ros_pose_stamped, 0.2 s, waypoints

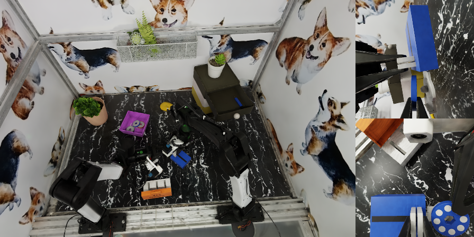R 261 -37 132, -34 32 -88, 71 71 -1, 14. L 281 21 119, 25 -95 -20, -2 20 -98, 6. Camera -110 -26 954, 56 -3 -83, -6 -100 -1
right_pose: {position: {x: 0.2613, y: -0.0369, z: 0.1317}, orientation: {x: -0.374, y: -0.896, z: -0.085, w: 0.224}}
right_gripper: {position: 0.0138}
left_pose: {position: {x: 0.2813, y: 0.0211, z: 0.1193}, orientation: {x: -0.087, y: 0.769, z: -0.626, w: 0.095}}
left_gripper: {position: 0.0063}

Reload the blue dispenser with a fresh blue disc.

right_pose: {position: {x: 0.2611, y: -0.0366, z: 0.1318}, orientation: {x: -0.374, y: -0.896, z: -0.086, w: 0.225}}
right_gripper: {position: 0.0000}
left_pose: {position: {x: 0.2823, y: 0.0201, z: 0.1144}, orientation: {x: -0.091, y: 0.771, z: -0.624, w: 0.090}}
left_gripper: {position: 0.0000}
